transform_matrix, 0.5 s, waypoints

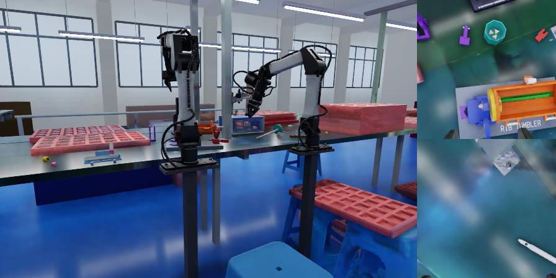R 338 -193 160, 38 11 -92, 73 -64 22, 80. L 378 231 296, 47 -28 -84, -38 -92 10, 42. Camera -882 649 288, 89 -42 -18, -43 -90 0
right matrix: 0.568 0.732 0.376 0.338 0.756 -0.644 0.113 -0.193 0.325 0.220 -0.920 0.160; gripper: 0.080
left matrix: 0.799 -0.380 0.465 0.378 -0.273 -0.920 -0.282 0.231 0.535 0.098 -0.839 0.296; gripper: 0.042

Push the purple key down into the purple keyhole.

right matrix: 0.735 0.618 0.278 0.360 0.650 -0.760 -0.030 -0.278 0.193 0.202 -0.960 0.157; gripper: 0.077
left matrix: 0.565 -0.482 0.670 0.468 -0.281 -0.876 -0.393 0.229 0.776 0.034 -0.630 0.282; gripper: 0.044
